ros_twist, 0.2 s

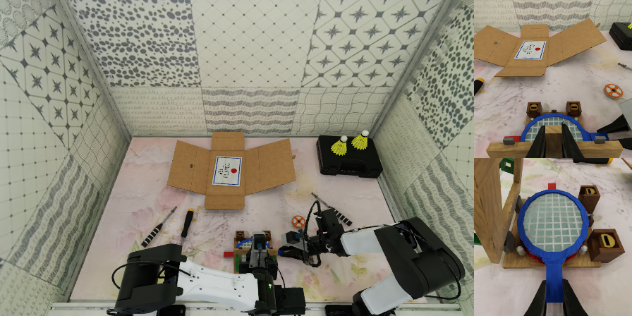R 188 -101 28, -1 85 -53, 100 2 0, 16. L 165 -3 141, 92 0 -39, 0 -100 0, 16. Camera -109 49 882, 64 1 -77, 0 -100 0

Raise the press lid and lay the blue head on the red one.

right_twist: {linear: {x: 0.000, y: 0.000, z: 0.000}, angular: {x: 0.00, y: 0.00, z: 0.00}}
right_gripper: {position: 0.000}
left_twist: {linear: {x: 0.000, y: 0.000, z: 0.000}, angular: {x: 0.00, y: 0.00, z: 0.00}}
left_gripper: {position: 0.013}
